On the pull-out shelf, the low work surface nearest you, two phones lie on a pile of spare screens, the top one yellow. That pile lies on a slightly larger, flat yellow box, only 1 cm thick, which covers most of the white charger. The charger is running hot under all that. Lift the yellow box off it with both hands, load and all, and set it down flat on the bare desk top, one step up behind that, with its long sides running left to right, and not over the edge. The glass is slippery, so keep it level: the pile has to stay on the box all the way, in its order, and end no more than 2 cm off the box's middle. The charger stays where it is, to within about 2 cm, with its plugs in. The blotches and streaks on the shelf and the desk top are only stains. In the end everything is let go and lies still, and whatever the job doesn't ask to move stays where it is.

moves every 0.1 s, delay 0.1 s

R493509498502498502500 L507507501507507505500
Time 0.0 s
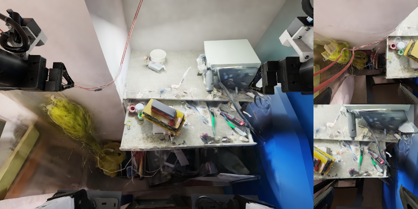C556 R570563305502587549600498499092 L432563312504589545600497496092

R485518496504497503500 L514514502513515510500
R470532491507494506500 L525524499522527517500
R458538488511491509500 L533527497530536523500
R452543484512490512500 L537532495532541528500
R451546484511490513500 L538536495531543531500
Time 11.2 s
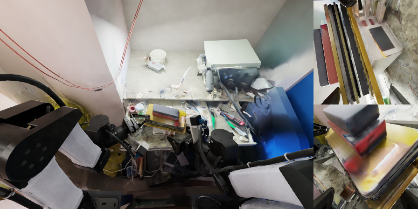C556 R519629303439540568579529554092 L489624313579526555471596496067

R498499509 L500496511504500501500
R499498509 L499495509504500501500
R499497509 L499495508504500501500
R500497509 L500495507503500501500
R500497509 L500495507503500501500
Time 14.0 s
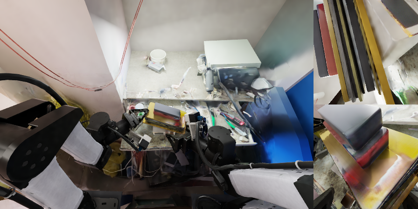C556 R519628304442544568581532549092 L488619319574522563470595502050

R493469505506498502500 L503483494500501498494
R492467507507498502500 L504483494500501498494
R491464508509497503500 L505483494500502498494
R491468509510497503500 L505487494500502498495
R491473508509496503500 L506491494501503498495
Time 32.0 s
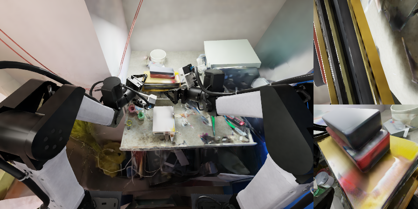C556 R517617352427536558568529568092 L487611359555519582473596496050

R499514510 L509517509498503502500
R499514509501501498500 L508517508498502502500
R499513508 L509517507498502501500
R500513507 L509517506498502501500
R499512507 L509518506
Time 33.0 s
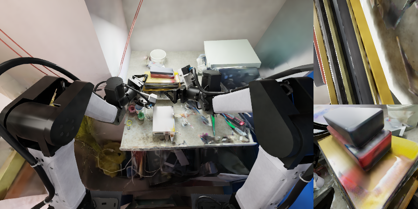C556 R517621355428536559568526568092 L487615363555518582474596496050

R499512502 L508517501498503502500
R499512502 L508517500498503502500
R499512502 L509516500498502503500
R499512502 L508516500498502503500
R499512501 L508515499498502503500
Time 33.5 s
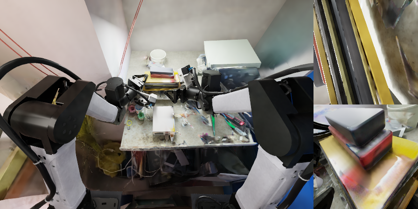C556 R517622356428536559568525569092 L487616364555518582474596496050

R499512500 L508514499498502503500
R499511500 L508514499498502503500
R499511500 L508514499498502503500
R499511500 L508514499498502503500
R499511500 L508514498498502503500
R499511499 L507513497498502503500
R499511499 L507512497498502503500
R499511499 L507512497498502503500
R499511498497501500500 L507511496498502502500
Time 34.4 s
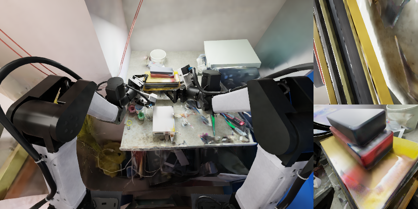C556 R517622356428535559568523569092 L487616364555518582474596496050

R499511498497501500500 L507511496498502502500
R499511498496501500500 L507511496498503502500
R499511497496501500500 L507510496498502502500
R499511497496501500500 L507510496498502502500
R499511497496501500500 L507510496498502502500
R499511497496501500500 L507510496498503502500
R499511497496501500500 L507510496498503502500
R499511497496501500500 L507510496498503502500
R499511497496501500500 L507510496498502502500
R504509497496502496500 L504508497499501501509
R510508497497502492500 L501505499500500500500
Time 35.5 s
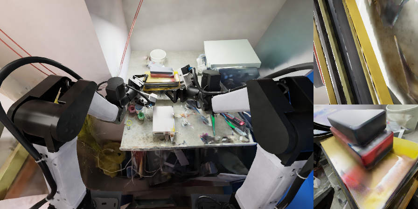C556 R517622357428535560568523569092 L487617364555518582474596496051

R515510497498503487500 L501507499
R519510496499505483500 L500509499
R522509497501508482500 L500509499
R524508499503510483500 L498510499497499499500
R524508500503511484500 L497510499497499499500
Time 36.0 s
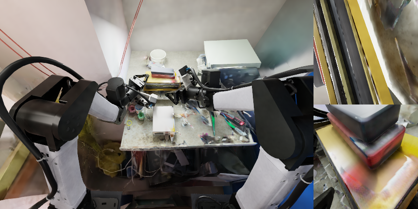C556 R518624355431544557569514571092 L488616364556517581473596499051

R525508499503512486500 L496510500497498499500
R527508498503512488500 L495510500496498499500
R527507497503513489500 L494510500496497499500
R527506497502513492500 L493510501496497499500
R528505497501513494500 L492510501497496499500
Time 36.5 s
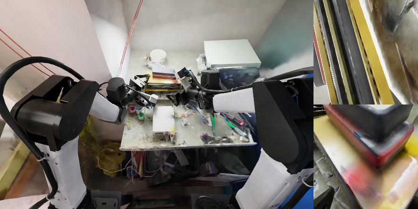C556 R520625355437547562571503570092 L489616364558516580473596500051

R526505498499512495500 L492510502497496499500
R525505498498512495500 L492510502496496500500
R525504499498511495500 L492510501496496500500
R525504499498511495500 L492509502496496500500
R525504499498511495500 L492509502496496500500
R525504499498511495500 L492509502497496500500
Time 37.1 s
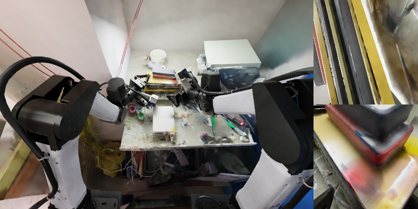C556 R521625354438546563572501570092 L489616364558516580473596501050

R523504501498511496500 L492508502497496500500
R518505502498509496500 L492508501497496500500
R513507502498507497500 L492507501497496500495
R513516500496507497500 L492507501497496500495
R511518499495506498500 L493506501498496500495
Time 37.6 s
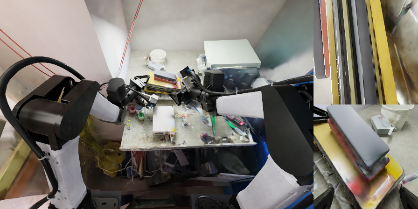C556 R524622354442546567575497566092 L489617364558516580474596500046

R508515500496504499500 L493505501498497500495
R504511500497502500500 L493505501498497500495
R501510499497501500500 L494505501498497500509
R500510498497501501500 L494504501
R499508498 L495504500
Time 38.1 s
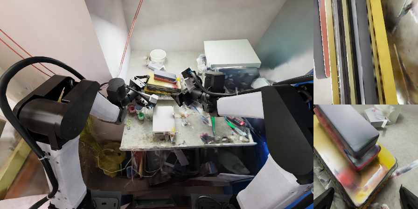C556 R526624355446548569577497563092 L489617364558516580474597499045

R499505499 L495504500
L495504500
L495504500
L495504500
L495504500
L495504500
L495504500
L495504500
L495504500
L496505500498497507500
L497506501496496513500
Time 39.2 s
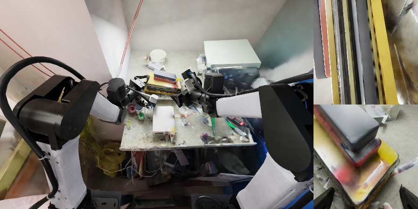C556 R526625354446549568578499563092 L489617364558517580475597498046

L495505501496494517514
L494502502498493520511
L488499502499490517511
L482498502500487513505
L481497503501489509500
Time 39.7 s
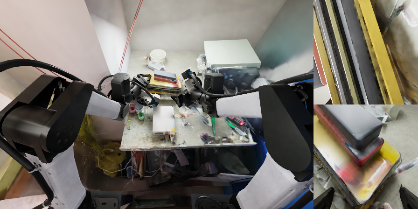C556 R526625354446549568578499563092 L489618364547532582460591487060

L479497503501489506506
L478497502501490505506
L477497501501490505500
L476498501501490504500
L475498502501489504500
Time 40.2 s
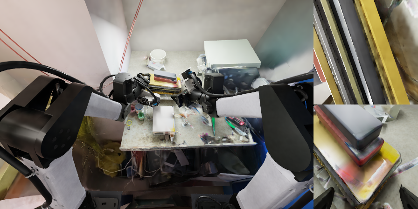C556 R526625354446549568578499563092 L487618364540533585458590484065

L475498503501488503500
L477497504501488503500
L479496504501490503500
L481496504501492503500
L482496503502493503500
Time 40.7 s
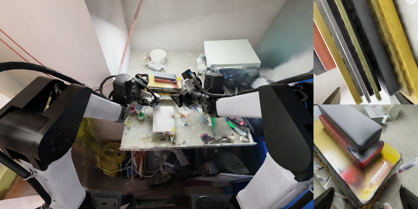C556 R526625354446549568578499563092 L485618364534535587459589481065

L483496503502494503500
L483496503501494503500
L484496503501494503500
L484496503502494503500
L484496503502494503500
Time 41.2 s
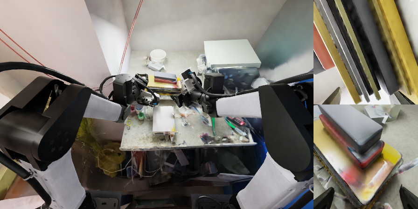C556 R526625354446549568578499563092 L485618364533535588459589480065

L484496503502495503500
L484496503501495503500
L484496503501495503500
L484496503502495503500
L484496503502495503500
L484496503501495503500
L484496503501495503500
R500497495501502501500 L486490498502494502509
R499494490503505502500 L488485493502493501509
R498491481504508503500 L487478481502493498523
R497487473503511503500 L488471474503494496519
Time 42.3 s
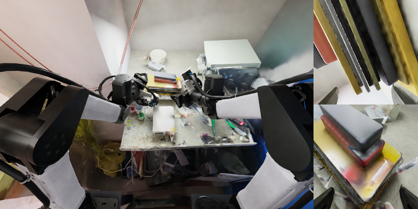C556 R526625353446545571579499561092 L482616362529535589459589479082

R497485472502510502500 L491469473503496495509
R498481476503511502500 L495468479505498494500
R500478481504511501500 L497465485506499493500
R499476483505510501500 L499463488507500493500
R500474488506509501500 L500461492508501493500
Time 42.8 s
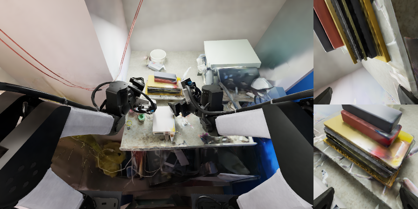C556 R523625342451546574584501555092 L479616351527538589461588474091

R501475490506508501500 L501459495509501493500
R502478494506506501500 L503459499510501493500
R502479495506505500500 L504458501510502493500
R502480495506504500500 L504457501511502493500
R501479493506503500500 L504455501511502493500
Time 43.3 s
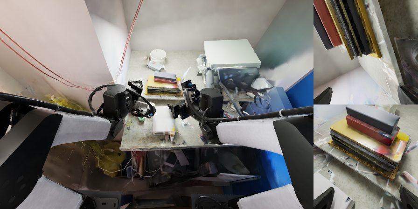C556 R523622338455545577587501550092 L478616348527540588462588471091

R501479492505502500500 L504454501512503493500
R500480492505502500500 L505453502512503493500
R500482494505502500500 L505455503512503493500
R501485496505502500500 L504456505512502493500
R502487497504502500500 L504456506511502494500
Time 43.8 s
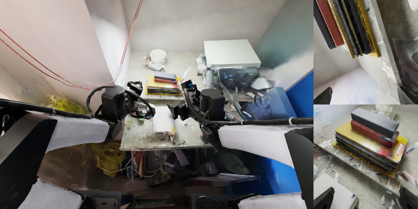C556 R522619336455544578587500550092 L478616346528540587463589472091

R502487498504502500500 L504455507512502494500
R502486498504502500500 L504455507512502494500
R502486498504502500500 L503461507511501495500
R501488499504502500500 L502472506508500496500
R501494499 L501482506505500498500
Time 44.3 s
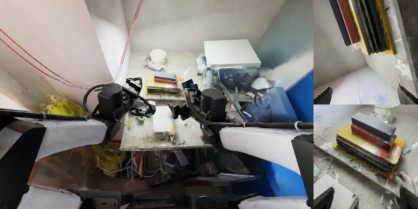C556 R523616336456542580587499548092 L480608346531532589467592479091

L500488505503500499500
L500491504
R499497501 L500495502
R499498501 L500498501
hold
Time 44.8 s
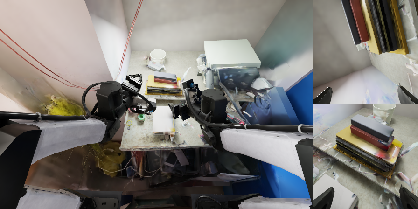C556 R523616336458542580588498547092 L480605347532529590468593481091

hold
hold
hold
hold
hold
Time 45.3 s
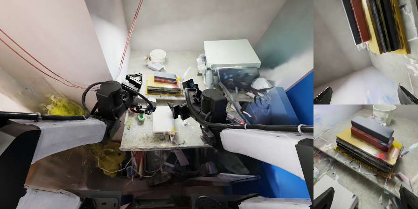C556 R523616336457541580588498547092 L480605347532529590468593482091

hold
hold
hold
hold
hold
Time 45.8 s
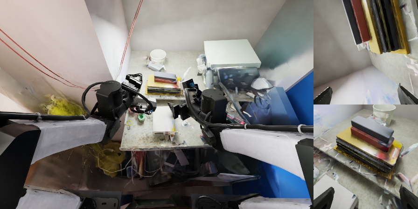C556 R523616336457541580588498547092 L480605347532529590468593482091

hold
hold
hold
hold
hold
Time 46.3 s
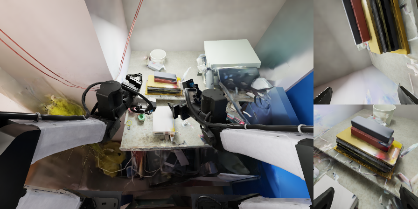C556 R523616336457541580588498547092 L480605347532529590468593482091

done
